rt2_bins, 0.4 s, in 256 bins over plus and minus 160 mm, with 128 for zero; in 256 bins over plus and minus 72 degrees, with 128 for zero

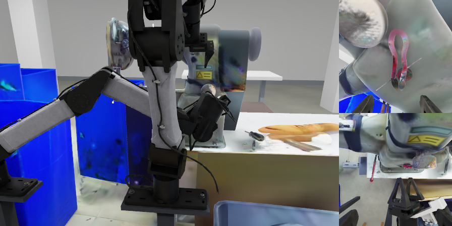R 276 -273 317, 48 -1 -88, 1 -100 2, 92. L 302 -307 135, 100 5 -7, -2 -68 -73, 56. Camera -513 -294 391, 95 10 -29, 11 -99 0

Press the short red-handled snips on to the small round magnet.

1 128 128 128 128 128 128 0 128 128 128 128 128 128 100
